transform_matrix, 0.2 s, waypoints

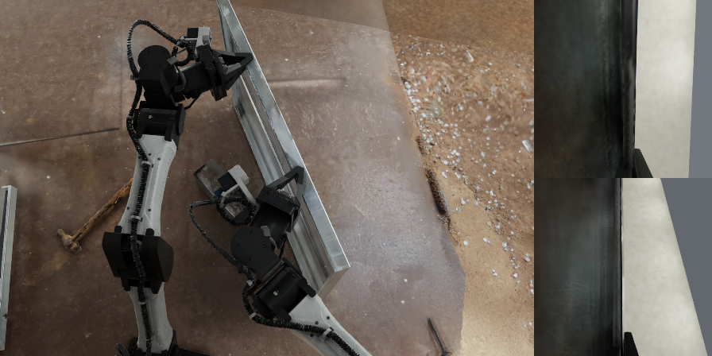R 355 14 427, 96 -28 2, -2 2 100, 3. L 580 159 426, 62 -79 2, -1 2 100, 3. Camera 53 1 1081, 39 9 -91, 22 -98 0
right matrix: 0.275 -0.017 0.961 0.355 0.961 0.024 -0.275 0.014 -0.018 1.000 0.023 0.427; gripper: 0.003
left matrix: 0.786 -0.010 0.619 0.580 0.619 0.023 -0.785 0.159 -0.006 1.000 0.024 0.426; gripper: 0.003

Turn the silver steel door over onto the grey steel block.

right matrix: 0.244 -0.013 0.970 0.357 0.969 0.050 -0.243 0.018 -0.046 0.999 0.025 0.428; gripper: 0.000
left matrix: 0.760 0.008 0.650 0.581 0.649 0.041 -0.760 0.166 -0.033 0.999 0.026 0.430; gripper: 0.000
